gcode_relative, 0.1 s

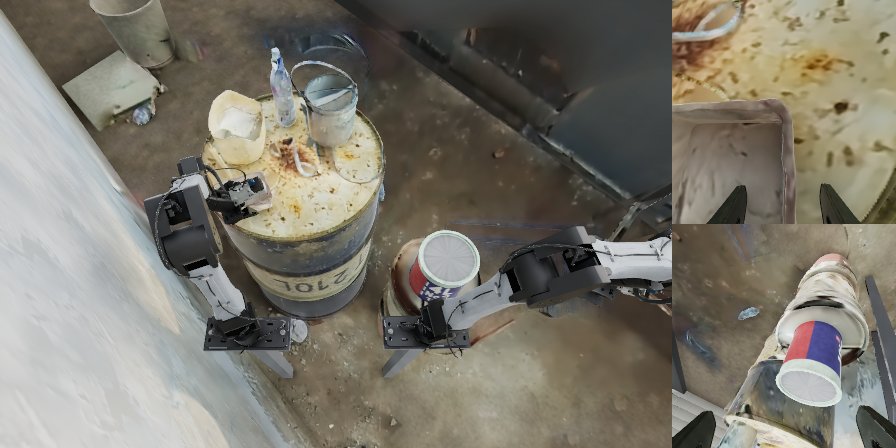R 112 -554 1010, 39 14 -91, -87 39 -31, 92. L 346 237 918, 34 -53 -78, -92 -36 -16, 50. Camera -195 -5 1842, 46 0 -89, -1 -100 -1

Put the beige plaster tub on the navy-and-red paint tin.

T2 G91 G1 X0.0 Y0.0 Z0.0 A0.0 B0.0 C0.0 S49.8
